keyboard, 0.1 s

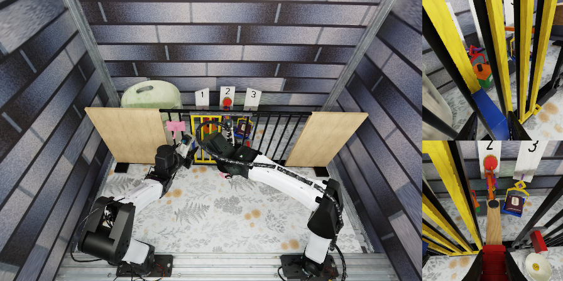R 69 615 510, 9 47 88, 100 -2 -9, 23. L -70 687 540, 51 21 83, 81 19 -55, 34. Camera 886, 1 77 64, 100 -1 0

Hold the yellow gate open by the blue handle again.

R> a1 w2 x23 L> x1
